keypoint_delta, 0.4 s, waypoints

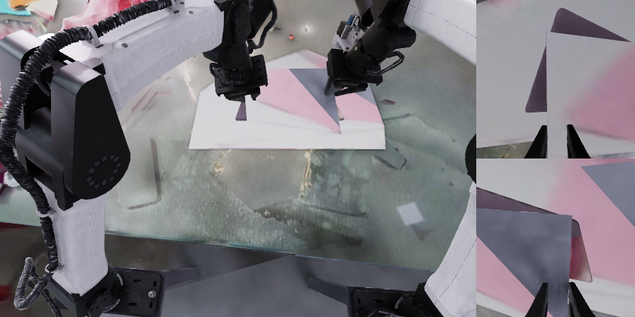R 191 478 355, -21 97 8, 98 21 1, 20. L 1 477 344, 19 98 10, 98 -20 7, 20. Camera 556, -4 93 38, 100 5 0

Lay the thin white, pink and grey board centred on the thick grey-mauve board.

R498522530489496481497501482 L504524532511499479503502481
